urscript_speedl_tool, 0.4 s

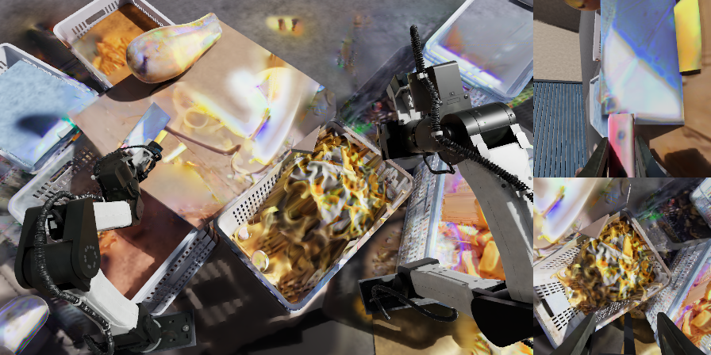R 236 596 334, -9 89 45, 98 1 19, 54. L -428 804 416, -40 41 82, 41 88 -24, 24. Camera 1227, -3 92 39, 100 3 0

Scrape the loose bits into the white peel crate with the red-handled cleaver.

speedl(in_tool([0.000, 0.000, 0.000, 0.00, 0.00, 0.00]), a=5) # right
rq_move(106) # right
speedl(in_tool([0.045, 0.041, -0.061, -0.01, 0.02, 0.04]), a=5) # left
rq_move(255) # left
